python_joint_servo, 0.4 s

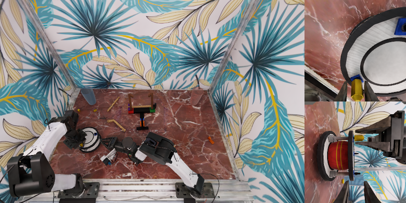R joints 62 137 62 75 -13 -91, 239 217 91, 27 96 0, 0 0 100, 26. L joints 8 79 55 -66 0 -46, 213 334 103, -2 0 -100, 80 -60 -2, 26. Camera -110 -60 911, 63 -2 -78, 0 -100 2
right.servo_j([1.074, 2.387, 1.086, 1.306, -0.219, -1.589])
right.gripper.move(0.026)
left.servo_j([0.133, 1.378, 0.957, -1.159, 0.001, -0.797])
left.gripper.move(0.026)

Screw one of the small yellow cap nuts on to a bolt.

left.servo_j([0.137, 1.375, 0.967, -1.164, 0.010, -1.125])
left.gripper.move(0.023)
